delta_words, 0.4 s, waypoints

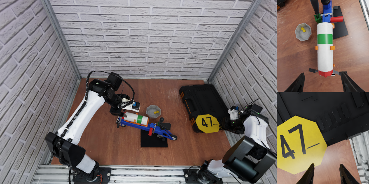R 534 766 350, 0 95 31, 94 11 -32, 43. L -50 633 384, 46 88 9, -26 23 -94, 61. Camera 891, 1 78 63, 100 -2 0

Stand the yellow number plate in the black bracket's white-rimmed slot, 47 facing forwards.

R left 63 down 18 near 55 tipaway 16 cw 10 tipleft 25 close 5 L right 0 open 1
